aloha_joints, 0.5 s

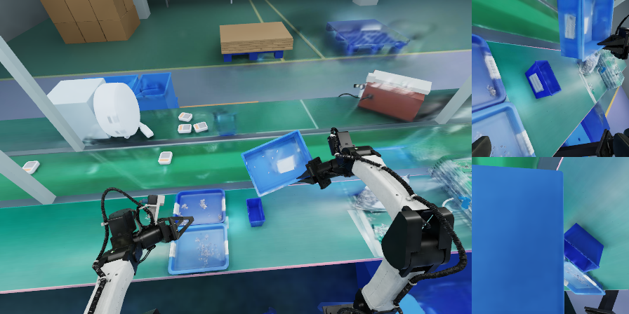R joints 1 103 92 -56 -37 67, 407 -200 203, 29 61 -74, -75 -34 -57, 6. L joints 13 63 34 -12 64 -14, 282 217 199, 52 -80 -30, -40 -53 75, 93. Camera -54 51 850, 68 -2 -74, -7 -100 -3
[0.219, 1.095, 0.593, -0.212, 1.109, -0.238, 0.99, 0.020, 1.796, 1.597, -0.986, -0.641, 1.161, 0.07]

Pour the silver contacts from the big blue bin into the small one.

[0.219, 1.095, 0.593, -0.212, 1.109, -0.238, 1.00, 0.116, 1.527, 1.180, -0.279, -0.506, 0.947, 0.00]
